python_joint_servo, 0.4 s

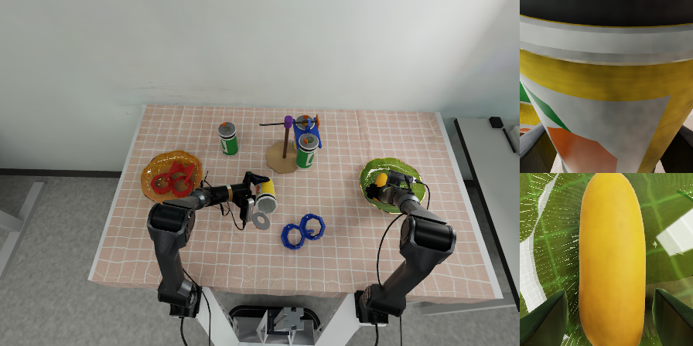R joints -12 107 -53 -1 12 6, 390 -391 24, 43 -11 -90, -30 -95 -3, 60. L joints -8 112 -50 75 -57 28, 366 52 100, 35 -86 -38, -55 14 -82, 67. Camera -91 41 1034, 49 3 -87, 3 -100 -1
right.servo_j([-0.217, 1.875, -0.918, -0.026, 0.216, 0.098])
right.gripper.move(0.060)
left.servo_j([-0.144, 1.947, -0.873, 1.302, -0.995, 0.491])
left.gripper.move(0.067)

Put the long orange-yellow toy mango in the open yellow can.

right.servo_j([-0.215, 1.874, -0.917, -0.043, 0.215, 0.118])
right.gripper.move(0.047)
left.gripper.move(0.026)
